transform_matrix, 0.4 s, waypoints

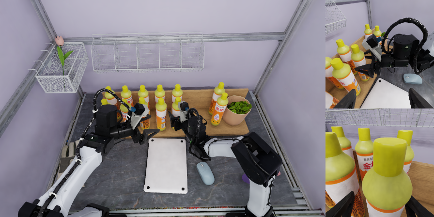R 458 -18 177, 91 39 -10, 40 -92 0, 73. L 303 93 291, 42 -86 -29, -90 -44 1, 76. Camera -118 55 898, 64 -1 -77, -1 -100 0
right matrix: 0.092 0.397 0.913 0.458 0.045 -0.918 0.395 -0.018 0.995 0.005 -0.102 0.177; gripper: 0.073
left matrix: 0.134 -0.898 0.419 0.303 -0.255 -0.440 -0.861 0.093 0.958 0.008 -0.288 0.291; gripper: 0.076

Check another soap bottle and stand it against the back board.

right matrix: 0.113 0.384 0.917 0.472 0.052 -0.923 0.380 -0.019 0.992 0.005 -0.124 0.174
left matrix: 0.142 -0.899 0.414 0.303 -0.260 -0.437 -0.861 0.093 0.955 0.015 -0.296 0.291
